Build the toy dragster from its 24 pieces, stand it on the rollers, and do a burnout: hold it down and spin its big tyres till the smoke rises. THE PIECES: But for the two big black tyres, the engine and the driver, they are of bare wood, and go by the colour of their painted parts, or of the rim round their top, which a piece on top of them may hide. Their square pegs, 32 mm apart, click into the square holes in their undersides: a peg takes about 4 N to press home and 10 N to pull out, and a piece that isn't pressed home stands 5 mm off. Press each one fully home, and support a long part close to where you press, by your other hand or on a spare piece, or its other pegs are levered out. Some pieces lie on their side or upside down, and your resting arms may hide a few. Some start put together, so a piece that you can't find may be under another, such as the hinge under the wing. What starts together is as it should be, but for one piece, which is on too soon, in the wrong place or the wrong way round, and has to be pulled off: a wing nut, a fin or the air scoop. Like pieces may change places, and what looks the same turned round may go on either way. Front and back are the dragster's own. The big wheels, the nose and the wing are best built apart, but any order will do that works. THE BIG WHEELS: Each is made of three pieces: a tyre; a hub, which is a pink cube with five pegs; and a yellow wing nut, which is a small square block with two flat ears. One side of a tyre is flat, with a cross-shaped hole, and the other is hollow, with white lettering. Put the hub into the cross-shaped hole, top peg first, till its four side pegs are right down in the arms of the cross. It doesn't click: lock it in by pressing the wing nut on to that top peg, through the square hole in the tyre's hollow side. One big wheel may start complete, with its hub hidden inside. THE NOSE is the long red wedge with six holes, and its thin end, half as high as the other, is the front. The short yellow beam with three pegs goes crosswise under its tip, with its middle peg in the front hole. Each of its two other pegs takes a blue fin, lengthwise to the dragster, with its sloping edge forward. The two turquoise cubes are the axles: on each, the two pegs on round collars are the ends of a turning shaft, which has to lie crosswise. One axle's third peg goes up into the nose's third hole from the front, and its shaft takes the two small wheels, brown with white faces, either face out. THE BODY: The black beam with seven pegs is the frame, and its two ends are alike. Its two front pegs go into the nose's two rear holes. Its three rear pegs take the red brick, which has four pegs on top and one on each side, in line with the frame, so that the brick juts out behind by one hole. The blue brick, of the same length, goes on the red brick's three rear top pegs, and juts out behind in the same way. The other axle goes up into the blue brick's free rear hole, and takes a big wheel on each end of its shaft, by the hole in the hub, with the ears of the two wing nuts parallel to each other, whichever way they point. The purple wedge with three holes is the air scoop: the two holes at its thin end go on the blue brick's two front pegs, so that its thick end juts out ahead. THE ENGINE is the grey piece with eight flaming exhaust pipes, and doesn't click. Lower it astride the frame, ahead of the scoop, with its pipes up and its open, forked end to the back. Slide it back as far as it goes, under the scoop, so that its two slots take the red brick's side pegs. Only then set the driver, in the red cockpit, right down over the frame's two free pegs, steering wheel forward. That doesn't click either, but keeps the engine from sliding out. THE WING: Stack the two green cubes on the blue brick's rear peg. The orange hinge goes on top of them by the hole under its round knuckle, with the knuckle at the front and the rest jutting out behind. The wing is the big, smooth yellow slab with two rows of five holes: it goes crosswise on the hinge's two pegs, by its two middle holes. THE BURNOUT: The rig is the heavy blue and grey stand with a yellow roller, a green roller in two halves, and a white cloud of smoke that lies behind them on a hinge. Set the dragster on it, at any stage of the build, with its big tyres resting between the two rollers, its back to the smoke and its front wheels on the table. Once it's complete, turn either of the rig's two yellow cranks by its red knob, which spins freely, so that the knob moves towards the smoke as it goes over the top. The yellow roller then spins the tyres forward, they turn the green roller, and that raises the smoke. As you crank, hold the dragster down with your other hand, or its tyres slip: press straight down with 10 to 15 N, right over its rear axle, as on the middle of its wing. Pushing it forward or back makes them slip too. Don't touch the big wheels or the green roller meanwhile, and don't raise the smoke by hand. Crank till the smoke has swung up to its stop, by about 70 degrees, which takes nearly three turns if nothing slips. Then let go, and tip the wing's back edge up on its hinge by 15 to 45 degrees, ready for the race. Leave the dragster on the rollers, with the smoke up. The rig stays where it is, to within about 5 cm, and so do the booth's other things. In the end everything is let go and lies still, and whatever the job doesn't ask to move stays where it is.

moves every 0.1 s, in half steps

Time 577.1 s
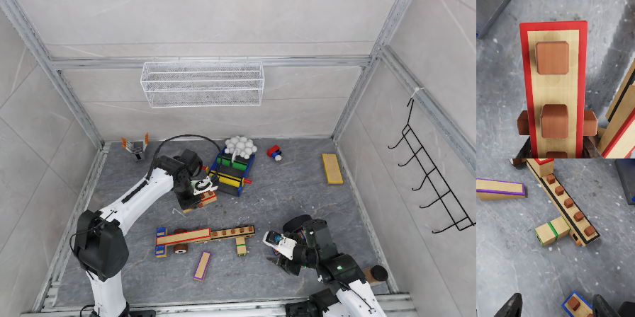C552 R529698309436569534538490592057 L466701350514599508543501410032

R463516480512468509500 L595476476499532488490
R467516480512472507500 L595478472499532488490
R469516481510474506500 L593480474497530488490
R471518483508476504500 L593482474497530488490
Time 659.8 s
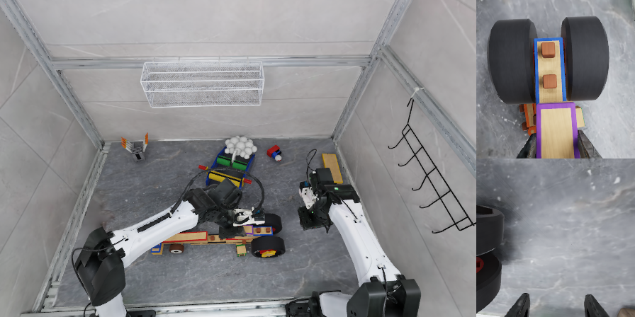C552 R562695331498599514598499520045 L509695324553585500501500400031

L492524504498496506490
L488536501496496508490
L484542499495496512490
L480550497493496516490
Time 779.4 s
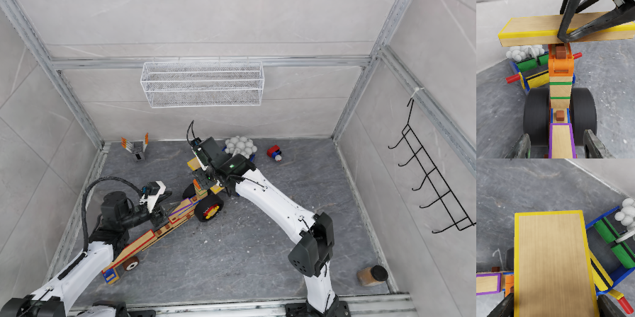C552 R476671366468577555580491559065 L452683347572529563566498425045

R478470493508504506490
R482474495506504504490
R480484493504502504490
R482486497504502504490
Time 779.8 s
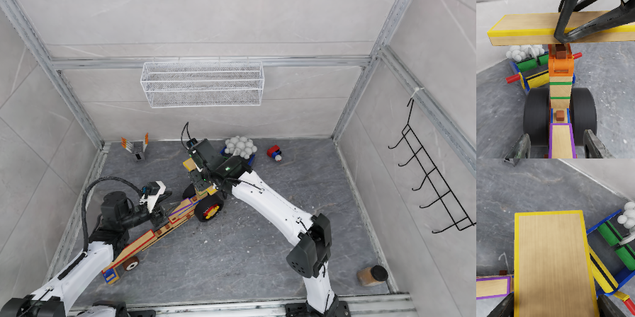C552 R473670364468576556581492558065 L452683347572529563566498425045

R490486500
R494490502504502504490
R496494504504502504490
R498496504
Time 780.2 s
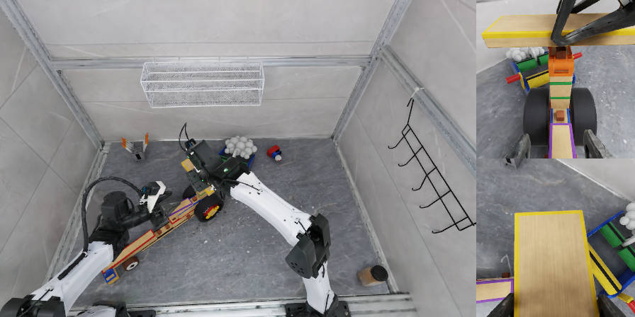C552 R472671364467575557581492558065 L452683347572529563566498425045

R502502502
R502504500
R502502500
R504496500
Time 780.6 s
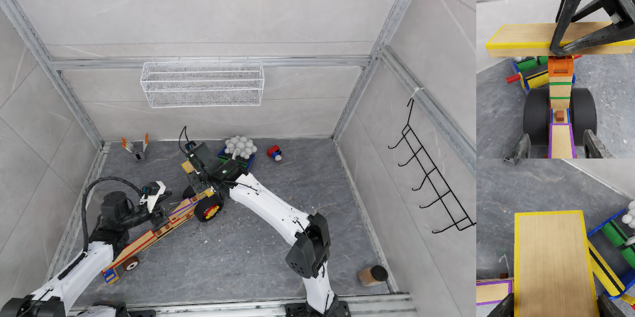C552 R472673364468576557582492557065 L452683347572529563566498425045

R504490500
R502488498
R502482500
R502482500
R502482500
R502482500
R502480500
R502482500
R502482500
R502482500
R502482500
R502482500
R502482500
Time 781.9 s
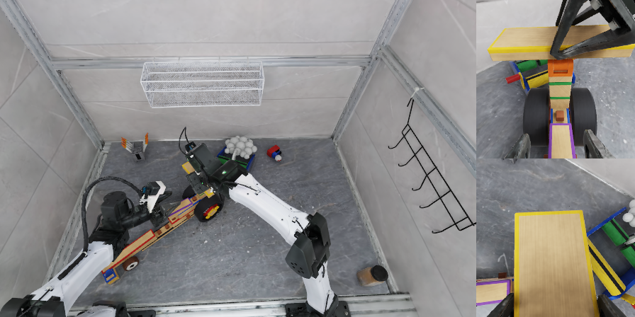C552 R472674364468576557582492557065 L452683347572529563566498425045

R504500498500500500490
R504518494494500496490
R506526492492500492490
R508534490490498490490
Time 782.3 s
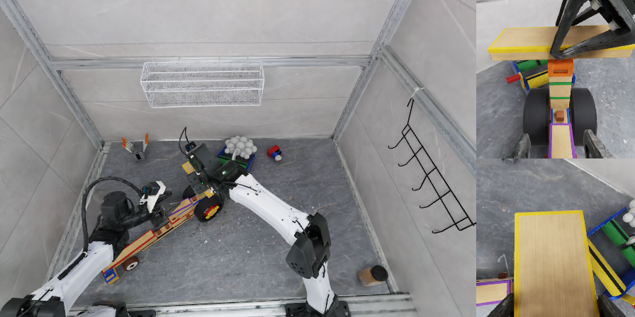C552 R472674364468576557582492557065 L452683347572529563566498425045

R508532490490498490490
R508532490490498490490
R508532490490498490490
R508532490490498490490
R508532490490498490490
R508530490490498492490
R508530490490498492490
R506530490490500492490
R506530490490500492490
R506530490490498492490
R506530490490500492490
R506530490490498492490
R506530490490498492490
R506530490490498492490
R511546484487498487490
R515562481483498483490
R521574475479498479490
R523586471475498475490
R525588469473498475490
R525590469473498475490
R525588469473498475490
R525588469473498475490
R525588469473498475490
R523588469473498475490
R523586471475498475490
R523586471475498475490
R523586469475498475490
R523586471475498475490
R517566477481498481490
R511546484487498487490
R506524492492500494490
R500502498498500500490
R498486502504500504490
R494470508508500506490
R494470508508500508490
R494466508508500508490
R494468508508500508490
R494468508508500508490
R494468508508500508490
R494468508508500508490
R496474506506500506490
R496480504504500504490
R496482504
R498488502
R498494502502500502490
R498494502
R498494502
R498494500
R498494502
R498494502
R498494500
R498494502
R498494502
R498494502
R498494502
R498494500
R498494502
R498494502
R498494500
R498494500502500502516
R498494502502500502516
R498494500502500502514
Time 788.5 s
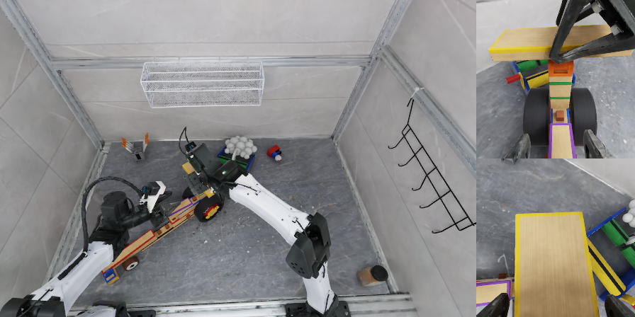C552 R472674364468576557582492557079 L452683347572529563566498425045

R500496500
R500496500
R500496500
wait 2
R517496479494500494500
R532494459489500487500
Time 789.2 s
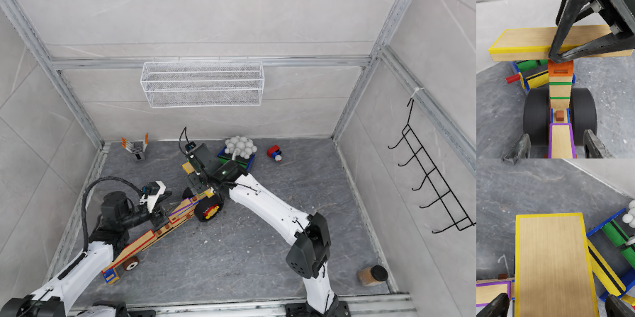C552 R472675364468576556581491557079 L452683347572529563566498425045

R542474446491500488500
R547448440494498492500
R544432458504494504500 L510482504491498512491
R543434480511488513500 L520464509485498525491
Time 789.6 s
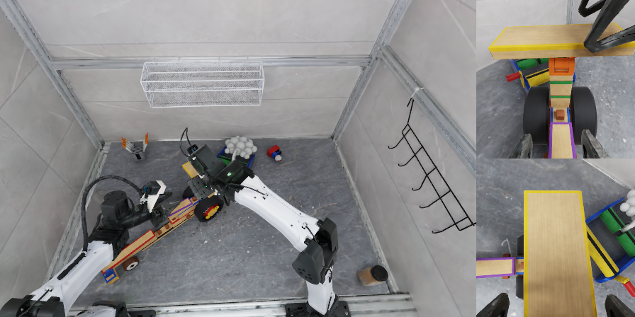C552 R477669357469578554580491559079 L452682348572532562566498425039

R536452496513482515500 L521458515481496529482
R526464509515476517500 L516470511477494529487
R535462520523472521500 L506506506467490529493
R547458520531468527500 L506526504463490528500
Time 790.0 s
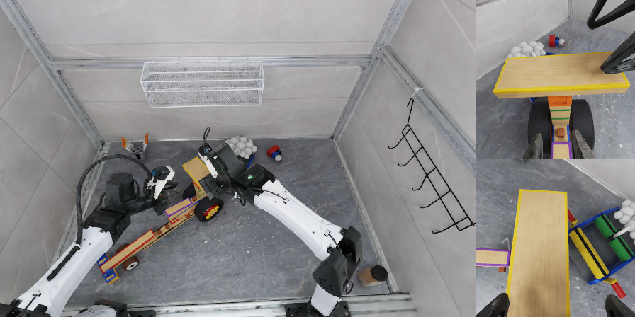C552 R485667357459573555575493566079 L457672351567543560566501425024

R557454519537466532500 L512514509457488532487
R555444523542464536500 L518498511454486536488
R547456522544460538500 L521486513452482538482
R545474520544458538500 L518492509448478540487
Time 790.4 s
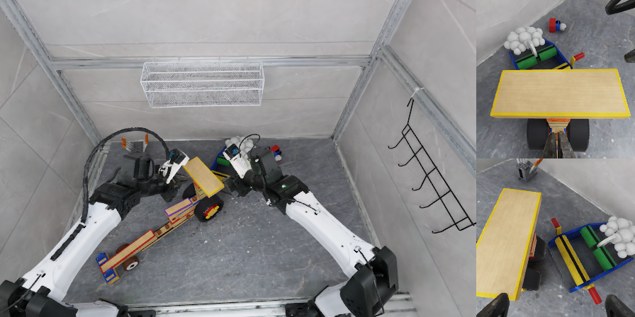C552 R500666361444558559569493572079 L464665355558561554569499427001

R545490516544458536500 L512512503446476544500
R544492512546456536500 L506524500446476546500
R518474505541464528500 L492534490456482536500
R512478503539466526500 L485534485465484530500
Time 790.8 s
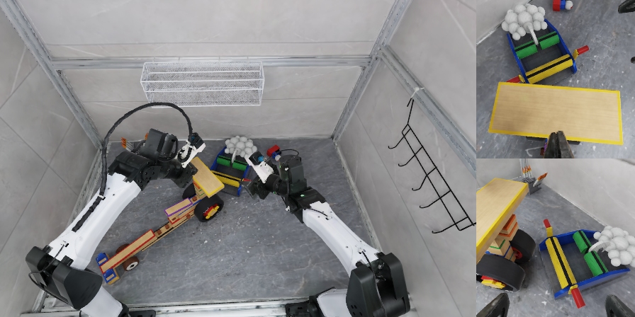C552 R510672365430542558561493579079 L469663359544577546573498432000

R514488503537466526500 L485530483469486529500
R524514501531468523500 L496514496475488525500
R538532506527472523500 L502512500479490521500
R536540504527470525500 L498520496479490521500
